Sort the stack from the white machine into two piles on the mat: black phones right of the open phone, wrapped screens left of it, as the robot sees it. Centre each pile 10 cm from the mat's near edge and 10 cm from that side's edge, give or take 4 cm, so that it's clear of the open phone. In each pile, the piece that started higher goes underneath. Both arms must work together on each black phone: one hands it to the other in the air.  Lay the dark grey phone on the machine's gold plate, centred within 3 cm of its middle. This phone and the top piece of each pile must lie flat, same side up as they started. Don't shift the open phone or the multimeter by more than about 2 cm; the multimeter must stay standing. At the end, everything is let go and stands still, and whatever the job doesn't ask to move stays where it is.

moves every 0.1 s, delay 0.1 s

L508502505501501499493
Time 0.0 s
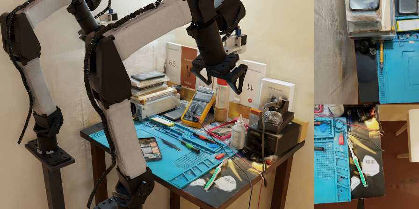C522 R543576458535589530566500425093 L450575561534588532565502424093

L517503509501502497493
L529505517502502496500
L537507524503503494500
L535505523504502494500
L536504525505502493500
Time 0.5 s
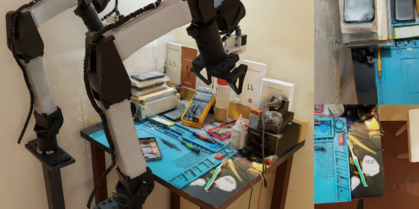C522 R543576458535589530566500425093 L458578565537588532563502422087

L539501525506503492500
L539502525505503492500
L538502524505503492500
L534500522505502492500
L530498519505502492500
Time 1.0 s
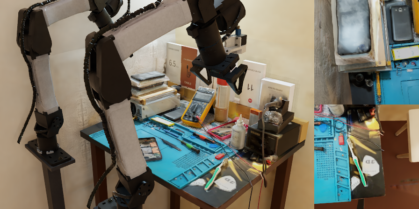C522 R543576458535589530566500425093 L470581574542584534561502421087

L526497516504502493500
L523497513503502494500
L520496510502502494500
L518495509502502494500
L516493508503502494500
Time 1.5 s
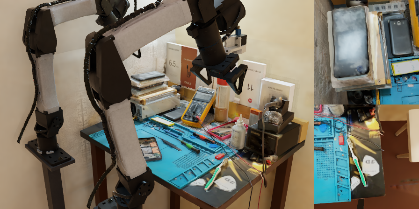C522 R543576458535589530566500425093 L477584579546582535559501420087

L516492508503502495500
L516493507503502495500
L516494507503502495500
L513492506503501495500
L511492505502501496500
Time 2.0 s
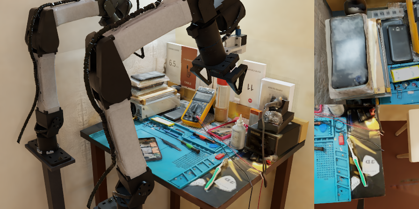C522 R543576458535589530566500425093 L480584580548580536559501419087

L509493503501501497500
L508493503501501497500
L507492502501501497500
L507491501502501497500
L506493501501501497500
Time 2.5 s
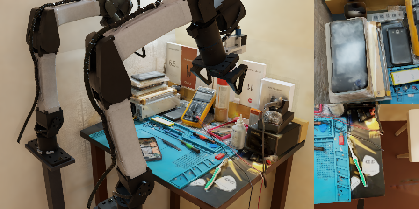C522 R543576458535589530566500425093 L481583581549579536558501419087

L504496501
L502498501
L501499501
hold
hold
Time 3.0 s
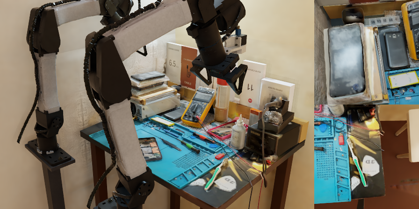C522 R543576458535589530566500425093 L483582581551578536558500418087

L500509509503498498500
L501519516506496497500
L503531522509494495500
L503532525512493493500
L504523530516492490500
L505514532517492489500
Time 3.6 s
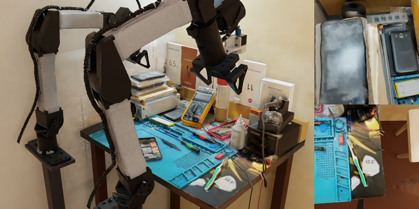C522 R543576458535589530566500425093 L485597585552576539559501420087

L505508531517492490500
L504505527515493491500
L502505523512494493500
L501508520509495495500
L499510516506495497500
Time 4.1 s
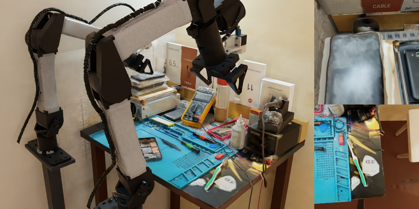C522 R543576458535589530566500425093 L488603593557564552564505423087

L498514513504496499500
L496515509502496501500
L495514508502497501500
L495515507501497501500
L494516506501497501500
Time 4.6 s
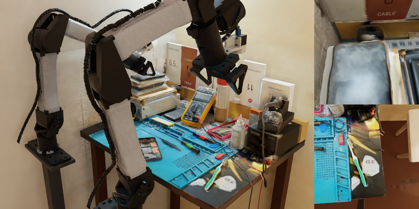C522 R543576458535589530566500425093 L490606596558560555565506424087

L494516506500497502500
L493513504500497502500
L493510504500497502500
L492508503500497502500
L492509503500497502500
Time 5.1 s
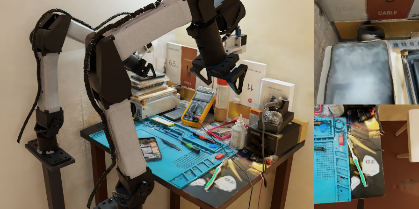C522 R543576458535589530566500425093 L491607597558560555565506425087

L492509503500497502500
L492509503500497502500
L493508502500498502500
L495505501
L498502500
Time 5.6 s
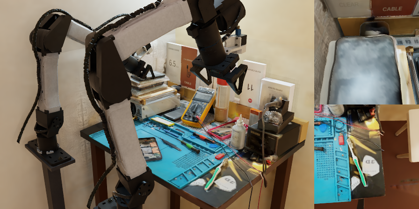C522 R543576458535589530566500425093 L489609597556561556567507426087

hold
hold
hold
hold
L500500500500500500471
L500500500500500500471
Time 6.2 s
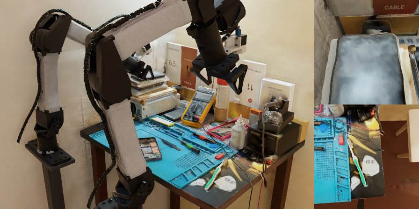C522 R543576458535589530566500425093 L489610598556561557567508426080

L500500500500500500485
L501499499500500500488
L501499499500500500488
L501499499500500500488
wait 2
L502489499501501499490
L504479498502501498490
R497504508500501503500 L505473485505504497490
R493507517500503505500 L507467472508507497490
R494508517500503506500 L506467472508507496490
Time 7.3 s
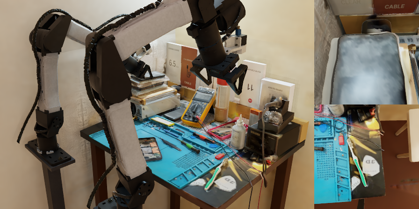C522 R542576459534589530566500425093 L488609596555561557567508426070

R492510522501506508500 L507472466510509496490
R490512526501508510500 L507482465510509497490
R487513532502509511500 L506490461511509498490
R486514535502509512500 L509488460512510497490
R487513535503511512500 L510482462514510495490
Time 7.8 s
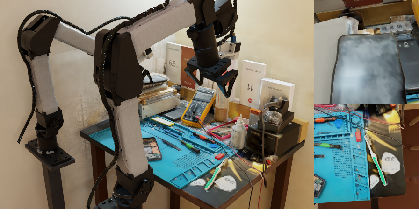C522 R538582470524592530564508423093 L490610580561560552557512419070

R487512536503511512500 L510478465515510494490
R488511538503512512500 L511477465515510493490
R488510540504512513500 L511479465514509493490
R487510540504511513500 L510481465514509493490
R486511541504511513500 L510482464513509493490
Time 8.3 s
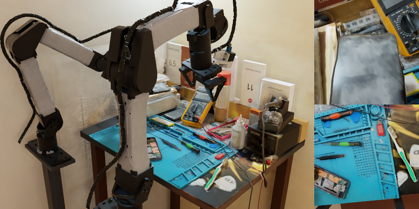C522 R532589484512596527554517417093 L492613562567556548544521413070

R484511542504510514500 L510482464513508493490
R485510542505510514500 L510481465513508493490
R484510542504509513500 L511482465512507493490
R484510542504509513500 L512483466511505492490
R483509542504508512500 L512484467509504492490
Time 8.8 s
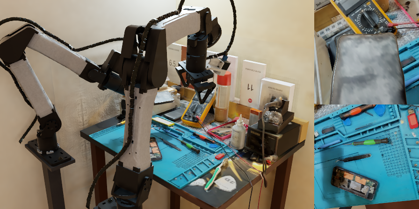C522 R527596500500596528542526413093 L494616543573553542531529410070

R484508541504507510500 L513484469508502492490
R485505537503506508500 L513482475506500491490
R487502533503505506500 L513481480505498491490
R490501527502504505500 L511484486503497491490
R492501520502503504500 L509488490502496493490
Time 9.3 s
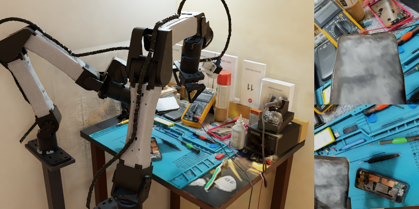C522 R521600514492595531534531411093 L498616529577549540524536410070

R493501517501502503500 L509488493501496493490
R494500514 L509488494501496493490
R494500514 L509486495501497493490
R494500511 L509485495500497492490
R494501510 L510484495500497492490
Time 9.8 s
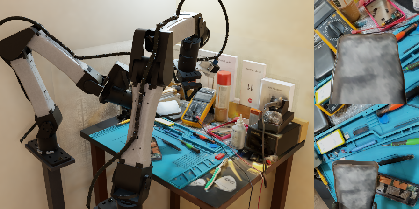C522 R520600520491594532532533411093 L499618525577549541524537410070

R495501510 L510484494500497492490
R496501509 L510484495500498493490
R496501506 L510482498500498492490
R497501503 L509480501500498492490
R497501501 L509480501500498492490
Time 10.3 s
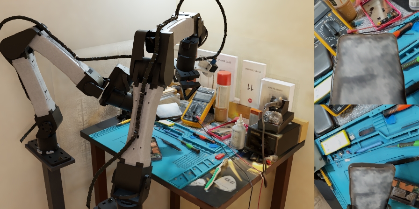C522 R519601523491594533532534411093 L500619522576549541524537411070

R497500501 L509480501500498492490
R497501501 L509480501500498492490
R497501501 L509481501500498493490
R497501500 L507484500500499494490
R498501499 L504491500500499496490
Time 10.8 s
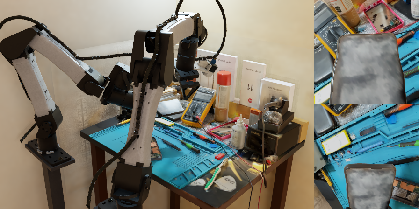C522 R519601523491594533531534411093 L501616523578546543528536411070

L501497500
hold
hold
hold
hold
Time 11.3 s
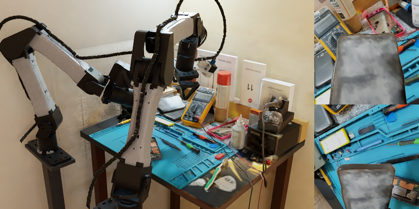C522 R518601523490594532531533411093 L502614523579543544530535411070

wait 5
R497507502
R495514504
R493521506
R493522507502500499500
R495516509504500498500
R497510508505501497500
R499500508506501497500
